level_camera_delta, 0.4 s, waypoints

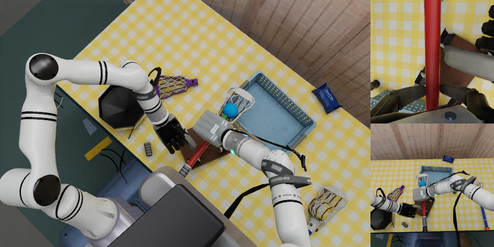R 76 904 161, 9 97 -24, -78 22 58, 17, tips -10 80 127, -9 122 133, -15 89 80, -33 88 75, -52 93 72. L 28 901 136, 76 -12 -64, 7 99 -11, 42, tips -7 69 130, -5 134 138, 5 90 80, 22 91 75, 41 97 72. Camera 1110, 0 97 23, 100 0 0

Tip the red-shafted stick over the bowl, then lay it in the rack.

R500500500500500500483t500500500i500499500 L506500492500500502497t500500500i500500500
